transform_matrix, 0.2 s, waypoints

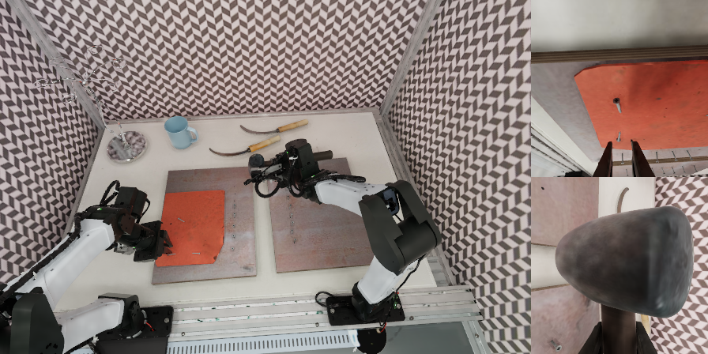R 421 -92 122, 70 43 -58, 61 7 79, 24. L 179 228 68, 4 -33 -94, 100 -1 5, 16. Camera -97 -43 847, 54 -2 -84, -5 -100 -1
right matrix: -0.376 0.610 0.697 0.421 0.902 0.069 0.426 -0.092 0.212 0.789 -0.576 0.122; gripper: 0.024
left matrix: 0.025 0.999 0.041 0.179 0.943 -0.010 -0.332 0.228 -0.331 0.047 -0.942 0.068; gripper: 0.016

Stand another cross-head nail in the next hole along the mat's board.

right matrix: -0.379 0.606 0.700 0.421 0.900 0.066 0.430 -0.092 0.214 0.793 -0.570 0.122; gripper: 0.000
left matrix: -0.130 0.990 0.045 0.178 0.920 0.138 -0.367 0.225 -0.369 -0.007 -0.929 0.070
